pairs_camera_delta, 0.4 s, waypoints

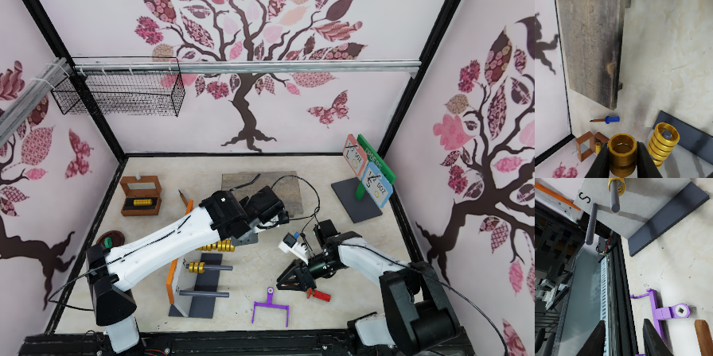R 40 292 763, -89 45 9, 10 -2 100, 35. L -64 122 759, -4 12 99, 14 98 -11, 23. Camera 889, 0 -64 -77

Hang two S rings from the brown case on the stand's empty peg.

R: position x=+0 y=+0 z=+0 rotation rx=+0.2 ry=+0.0 rz=+0.0 grip=-1 | L: position x=-3 y=+153 z=-46 rotation rx=-3.9 ry=+8.1 rz=+7.2 grip=-5
